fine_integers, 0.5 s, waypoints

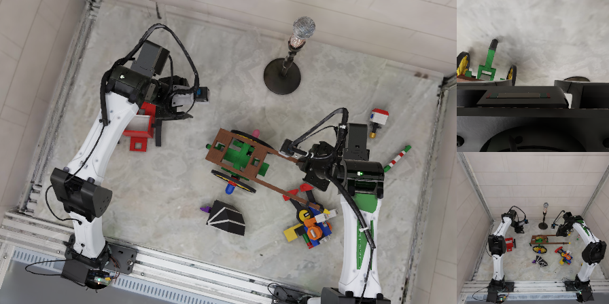R 374 -171 202, 9 43 -90, -98 20 0, 10. L 455 147 171, 10 -54 -84, 98 20 -1, 54. Camera 236 -15 1139, 13 3 -99, 24 -97 0
37445,-17052,20228,-17441,21398,3966,987,45488,14709,17150,16807,20564,-5121,5368

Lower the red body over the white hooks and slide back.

37070,-17067,19177,-17407,21190,4302,0,45460,14714,17151,16813,20555,-5108,5392
